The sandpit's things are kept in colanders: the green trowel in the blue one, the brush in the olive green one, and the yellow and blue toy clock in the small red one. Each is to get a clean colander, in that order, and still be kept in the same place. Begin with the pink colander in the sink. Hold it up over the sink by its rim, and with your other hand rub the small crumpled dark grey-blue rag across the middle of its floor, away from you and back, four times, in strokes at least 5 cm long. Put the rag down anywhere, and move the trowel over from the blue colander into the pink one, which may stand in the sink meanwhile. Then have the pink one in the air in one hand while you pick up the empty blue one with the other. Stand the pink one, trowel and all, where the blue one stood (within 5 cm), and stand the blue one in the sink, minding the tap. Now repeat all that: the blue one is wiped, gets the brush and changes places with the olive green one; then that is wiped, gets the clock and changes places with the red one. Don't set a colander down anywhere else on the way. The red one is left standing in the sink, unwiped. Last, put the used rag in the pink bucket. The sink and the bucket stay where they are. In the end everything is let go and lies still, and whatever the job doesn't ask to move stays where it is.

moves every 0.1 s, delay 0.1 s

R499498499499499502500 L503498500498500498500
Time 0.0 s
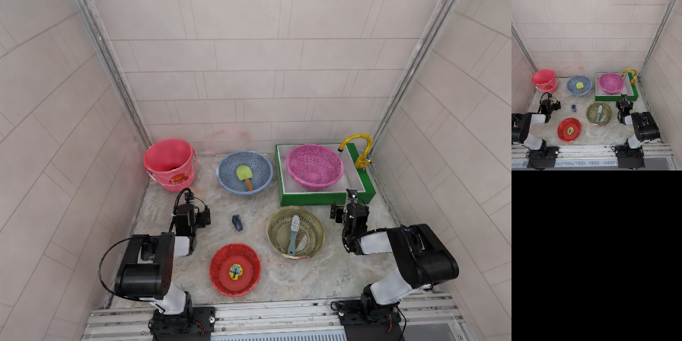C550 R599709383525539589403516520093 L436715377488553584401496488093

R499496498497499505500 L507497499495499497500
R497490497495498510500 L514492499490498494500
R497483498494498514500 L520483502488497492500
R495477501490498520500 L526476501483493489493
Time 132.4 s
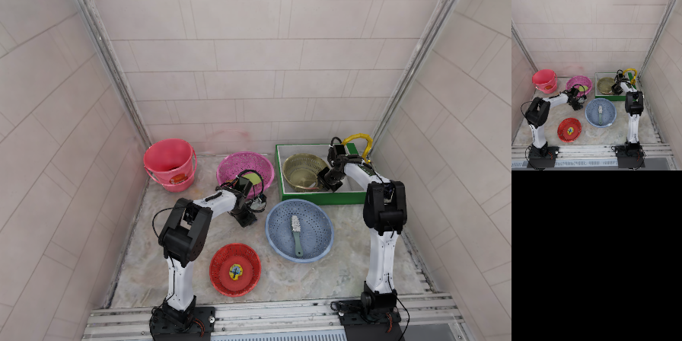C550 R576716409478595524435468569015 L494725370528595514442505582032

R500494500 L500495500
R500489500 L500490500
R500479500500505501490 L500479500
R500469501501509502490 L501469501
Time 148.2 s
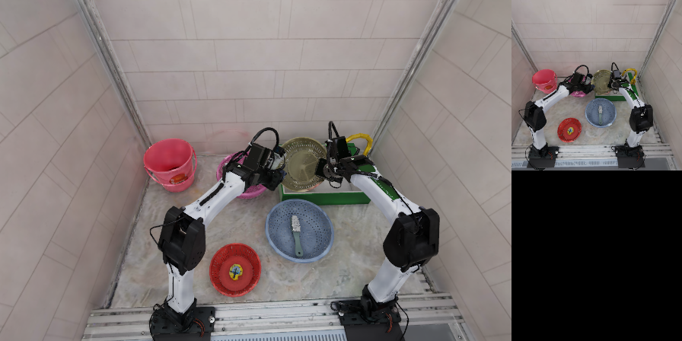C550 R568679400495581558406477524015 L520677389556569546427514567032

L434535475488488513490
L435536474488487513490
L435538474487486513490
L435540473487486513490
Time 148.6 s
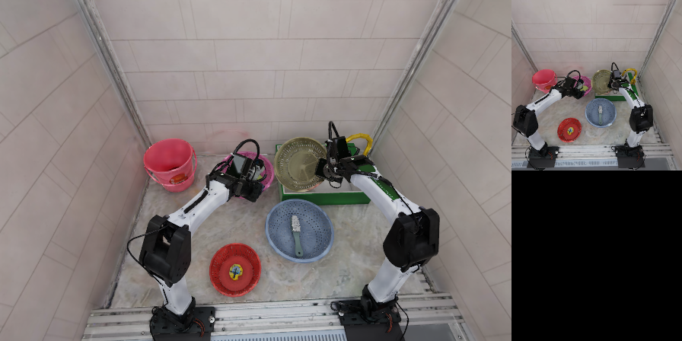C550 R568679400495581558406477524015 L500688381541580543418512556032

L436541473486485512490
L436543473486485511490
L442544474486485510490
L447545475487485509490
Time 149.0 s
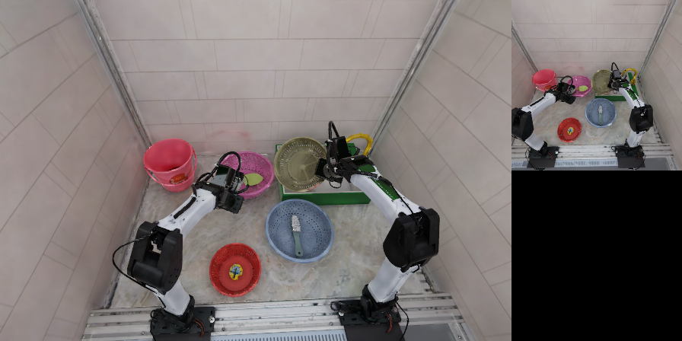C550 R568679400495581558406477524015 L479701373525589537409509541032

L459544479489488507490
L469543484492490506490
L482537492496493503490
L491536497498495502490
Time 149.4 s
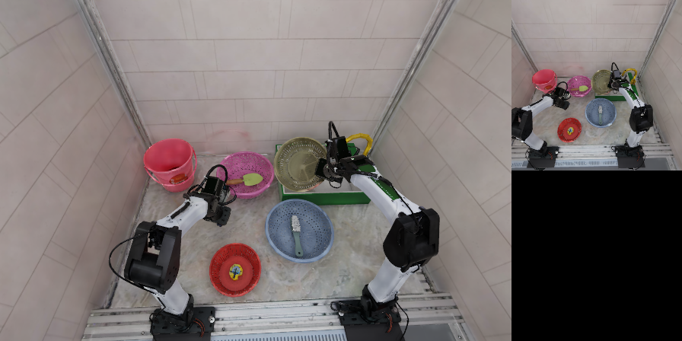C550 R568679400495581558406477524015 L466714366515594529405506530032

L496533500498497501490
L498531500498497501490
L498521499498498501490
L498514498498498501490
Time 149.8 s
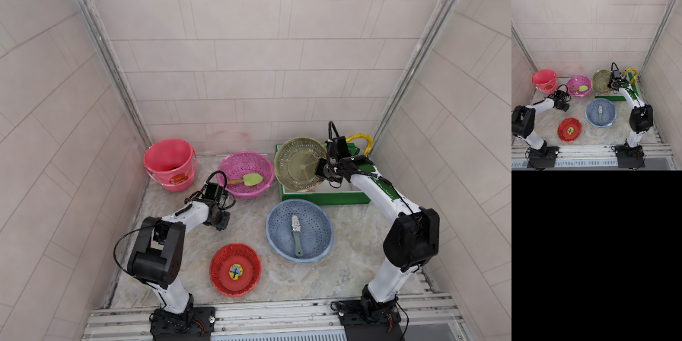C550 R568679400495581558406477524015 L465722366514594530404505528032

L498510497497498501490
L498510495496498501490
L497511494496498501524
L498510494496498501524
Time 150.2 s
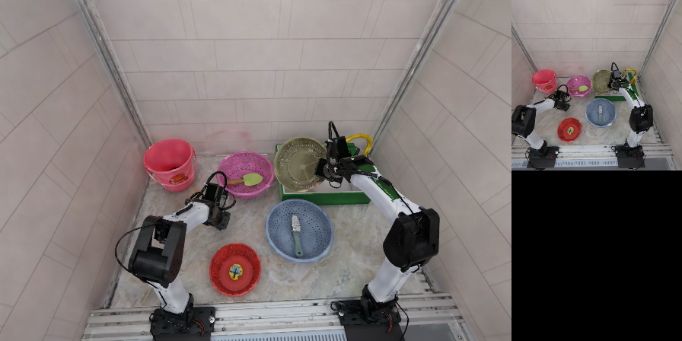C550 R568679400495581558406477524015 L465723367513594531404505528032

L498507495497498500521
L499504497
L499502497
L500501498
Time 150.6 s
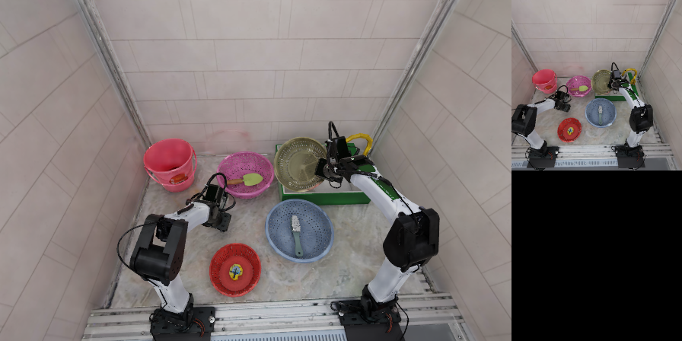C550 R568679400495581558406477524015 L465724366513595529404505526054

L500501498
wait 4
R497501497498499501490 L499496498
R494501494496498502490 L499491498
R487503488493497503490 L498481496
R480503482490495505490 L499470496
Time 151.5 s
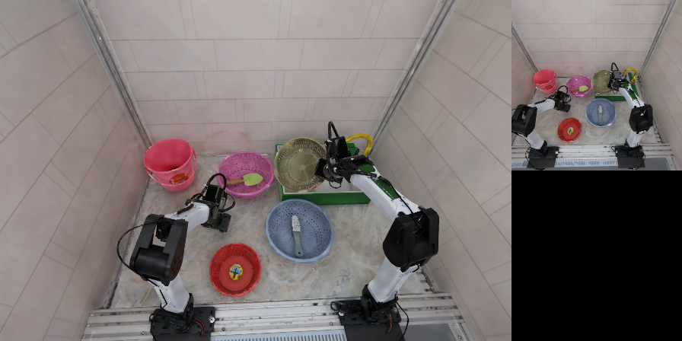C550 R568680400496582557406478524015 L464725365512596527403505525054

R470502475486493508490 L499457494502499500500
R462500471484491511490 L500447492504497500500
R455502463480489513490 L501449480504493501500
R452505456477487514490 L502455466503489502500
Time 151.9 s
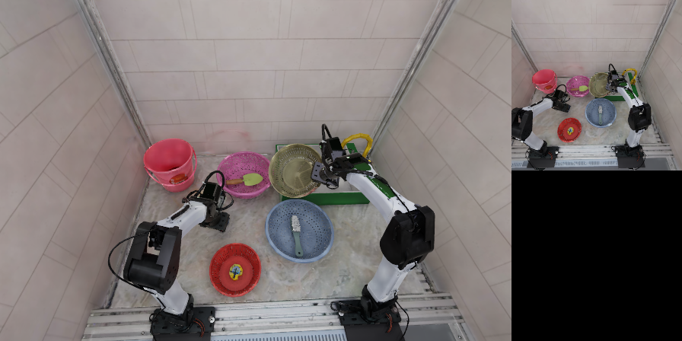C550 R562682394489588546405477522015 L463716361511596527403505523054

R449509451475485515490 L503464450502484504505
R448511448475484516490 L501473437501480505505
R451513449476485516490 L498480428501476505508
R454512453478485516490 L496483426503474505505
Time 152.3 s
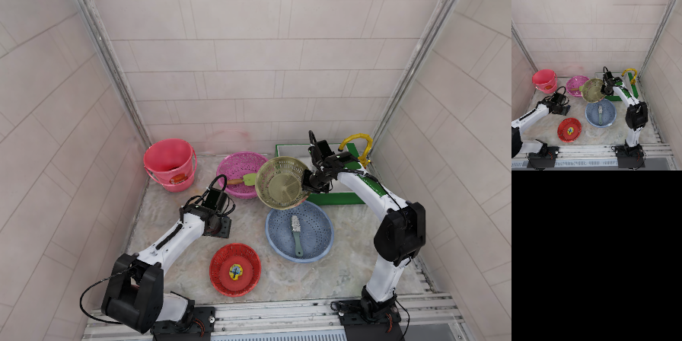C550 R548687383475594524406470515015 L467705347506595531401502512060

R461512459481487514490 L494485427506475505507
R467514463483489512490 L492488430508476505505
R475513468486490509490 L489492438509480504507
R480511472488491508490 L486495445510482503500
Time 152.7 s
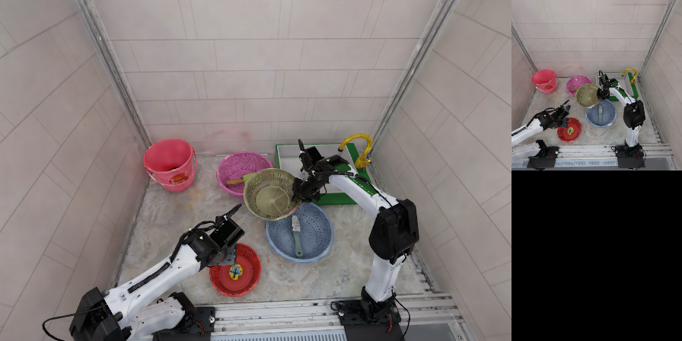C550 R538691373463593507408463511015 L472701323499593536400500499068

R486505480492493506490 L485499458510485501500
R490501484494495505490 L487502467511488500500
R492498488495496504490 L489508483510489499500
R493498488496497504490 L493512494509491498500
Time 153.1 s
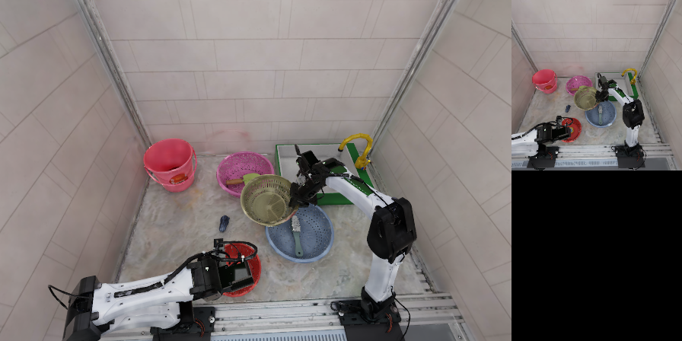C550 R536694370461592501408461509015 L473703307497591542400499495071

R493498489496497504490 L497512504507493498500
R493498489496497504490 L504510509506495498500
R494497490497497503490 L506503509506498497500
R496497492497498502490 L505499508505499498500
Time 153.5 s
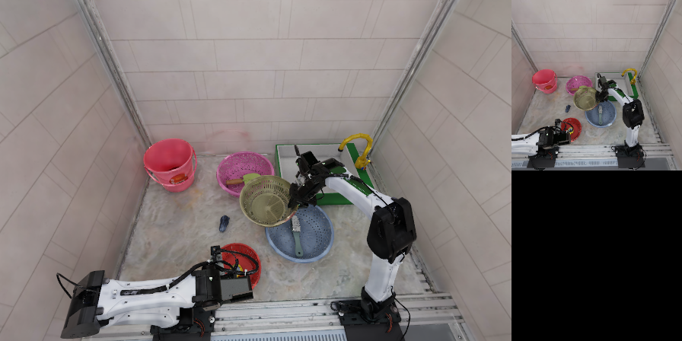C550 R535694369459591499409459509015 L472707305495589544401501488071

R499498494 L502497506505500498500
R501498497 L500495506504500499500
R501499499 L498495505504500500500
R501498501 L498495505504500500500
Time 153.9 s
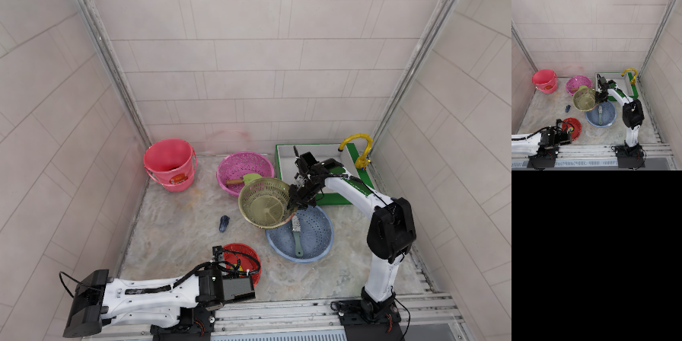C550 R534694367457590496410458509015 L473708306496589545401502488071

R501498502 L498496504503500500500
R501499502 L498497503
R500498502 L498498501
R500498502 L498499500
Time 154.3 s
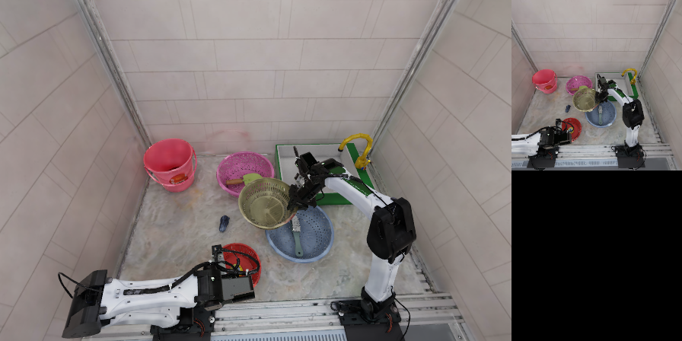C550 R534694367458590495410458509015 L473707307496588548401503487071

R500498502
R500498502
R500498502
R500498502
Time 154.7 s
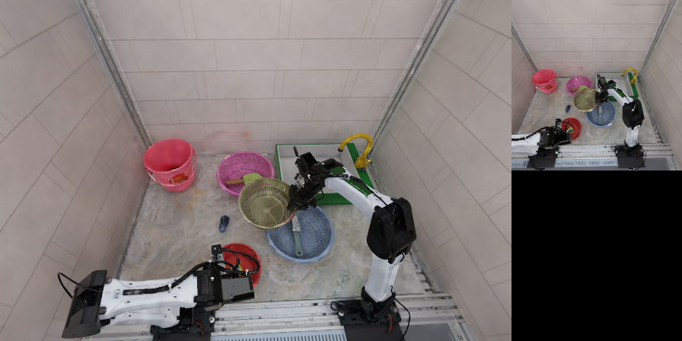C550 R534694367458590495410458509015 L473707307496588548401502487071

R500499502
R500498502
R500499502
R500499502
hold
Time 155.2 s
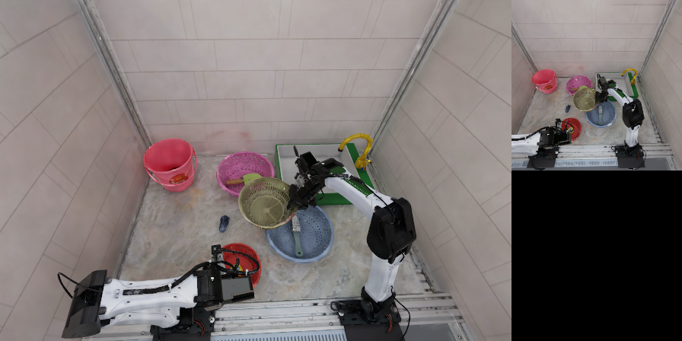C550 R534693367457590496410458508015 L472707307495588548401502487071

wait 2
L505502503
L509504506
L517510512
L526513517500502500500
L533521521
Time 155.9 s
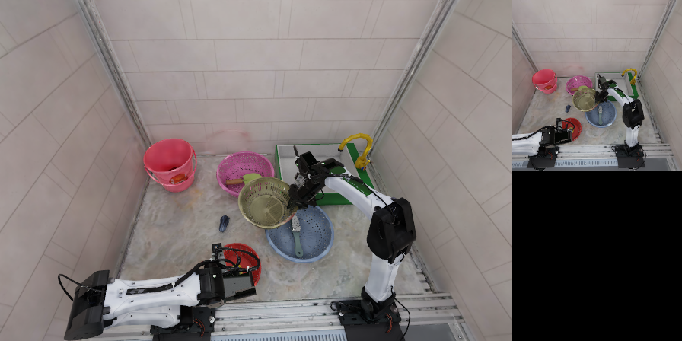C550 R534693367457590496410458508015 L473709309493588548401501485071

L538525524500503498500
L534528522501503496500
L528530519501503494500
L520527513501503494500
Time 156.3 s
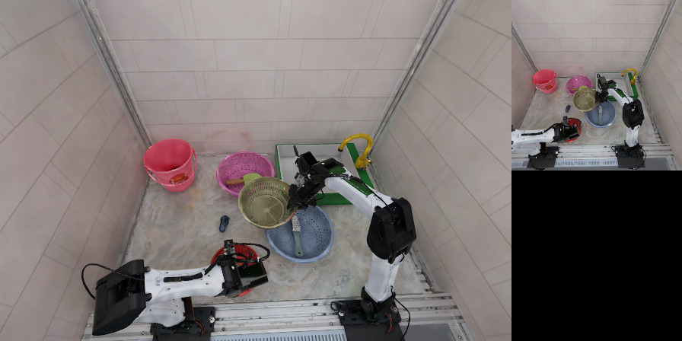C550 R534693367457590496410458508015 L480717316489588547401496485071

L513524509500503495500
L511515506500503496500
L509509503500502496500
L507506501499502497500
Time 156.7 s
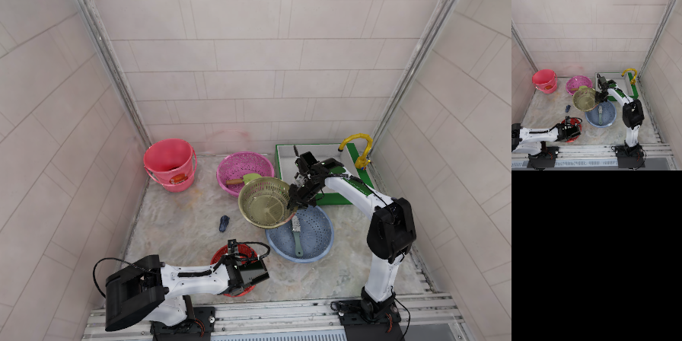C550 R534693367457590496410458508015 L482723319492587548401498486071

L504506499
L502506499
L502506498
L501506498
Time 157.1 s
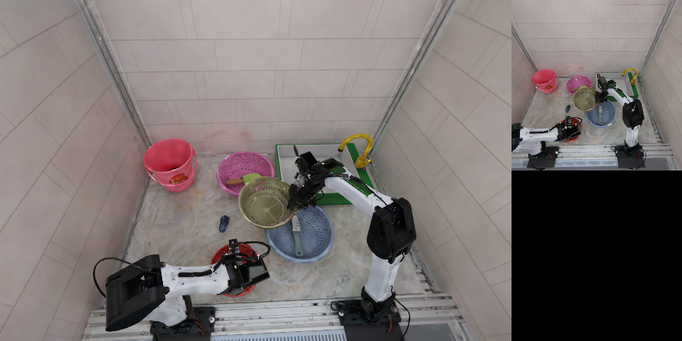C550 R534693367457590496410458508015 L483723319494587548401500487071

L501504499499500500493
L501502500500500500493
L500500500500500500495
hold
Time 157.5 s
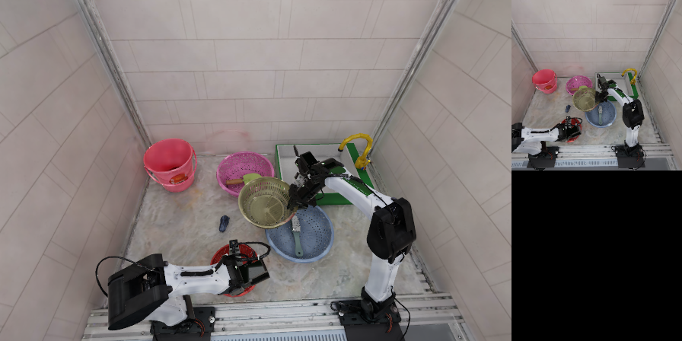C550 R534693367457590496410458508015 L483724319494588547401500488065

hold
hold
L500499500500500500460
L500499500500500500460
L500499500500500500460
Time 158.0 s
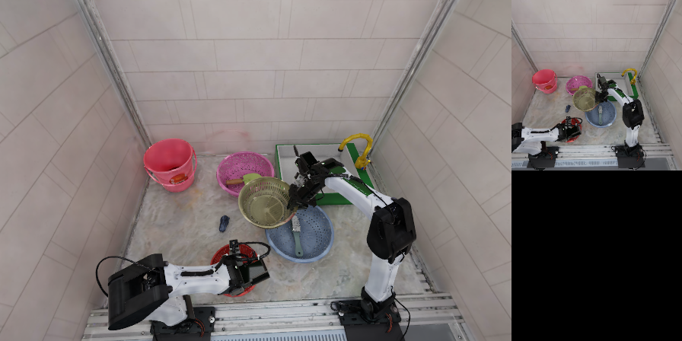C550 R534693367457590496410458509015 L483724319494588547401500488049

L500499500500500500460
L500499500500500500460
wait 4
L500495500
L500490499
